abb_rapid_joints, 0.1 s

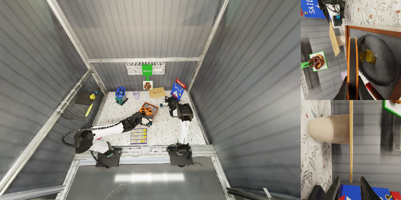R joints -1 126 52 69 -22 -92, 530 -242 108, 93 37 -7, 7 1 100, 34. L joints -56 83 46 4 -23 77, 285 -3 168, 75 -43 -49, -42 26 -87, 14. Camera -135 -67 901, 63 1 -78, -2 -100 -2
T_ROB_R: MoveAbsJ [-0.6,125.7,51.9,69.4,-21.9,-91.8], vmax, fine, tool0;
T_ROB_R: g_MoveTo 33.8;
T_ROB_L: MoveAbsJ [-56.1,83.0,46.3,4.5,-22.8,77.0], vmax, fine, tool0;
T_ROB_L: g_MoveTo 13.9;

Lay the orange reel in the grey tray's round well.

T_ROB_R: g_MoveTo 34.2;
T_ROB_L: MoveAbsJ [-56.2,83.0,44.2,8.5,-23.9,76.7], vmax, fine, tool0;
T_ROB_L: g_MoveTo 0.0;
